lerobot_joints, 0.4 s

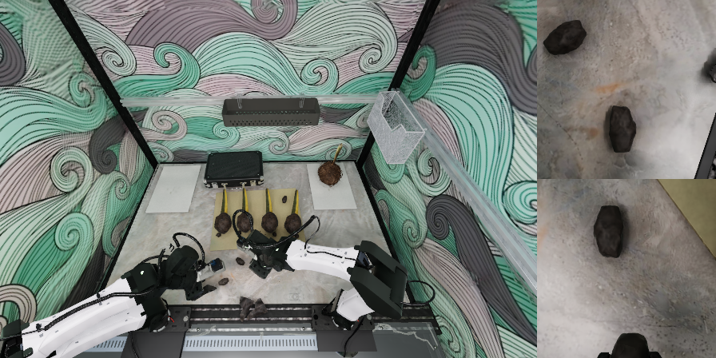R joints 60 85 48 -28 0 2, 165 -20 70, 21 35 -91, 85 -53 -1, 19. L joints -50 40 23 -42 10 16, 104 138 81, 21 -50 -84, -93 -36 -1, 58. Camera -128 -67 880, 65 0 -76, -1 -100 -1
{"right_j1.pos": 60.2, "right_j2.pos": 85.0, "right_j3.pos": 47.8, "right_j4.pos": -28.5, "right_j5.pos": 0.0, "right_j6.pos": 2.2, "right_grip.pos": 21, "left_j1.pos": -49.6, "left_j2.pos": 39.8, "left_j3.pos": 23.2, "left_j4.pos": -42.1, "left_j5.pos": 9.6, "left_j6.pos": 16.5, "left_grip.pos": 63}

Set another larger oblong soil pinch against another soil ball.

{"right_j1.pos": 52.8, "right_j2.pos": 92.3, "right_j3.pos": 58.2, "right_j4.pos": -30.1, "right_j5.pos": 2.7, "right_j6.pos": 7.2, "right_grip.pos": 15, "left_j1.pos": -49.1, "left_j2.pos": 39.9, "left_j3.pos": 21.5, "left_j4.pos": -41.0, "left_j5.pos": 9.6, "left_j6.pos": 16.4, "left_grip.pos": 64}
